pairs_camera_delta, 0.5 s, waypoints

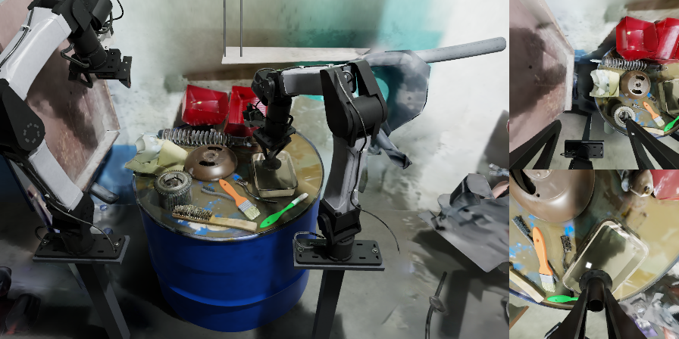R 45 -43 1112, -9 66 74, 74 -45 50, 24. L -360 -216 992, 1 38 92, 100 1 -2, 92. Camera 790, 0 -77 -64

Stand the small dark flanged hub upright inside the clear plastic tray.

R: position x=+4 y=+7 z=+42 rotation rx=+6.2 ry=-10.6 rz=-5.0 grip=-11 | L: position x=+0 y=+0 z=+0
